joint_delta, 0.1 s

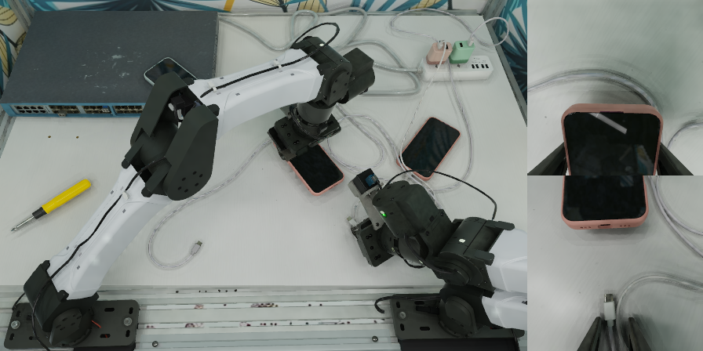R joints 47 43 5 -14 11 13, 160 -181 14, 53 31 -79, 49 -87 -1, 24. L joints -54 146 133 -75 -12 -85, 325 -73 41, 17 10 -98, 53 -85 1, 74. Camera -141 2 714, 51 -1 -86, -2 -100 -1

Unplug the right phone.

R496511646300517612505 L532435493469514558489
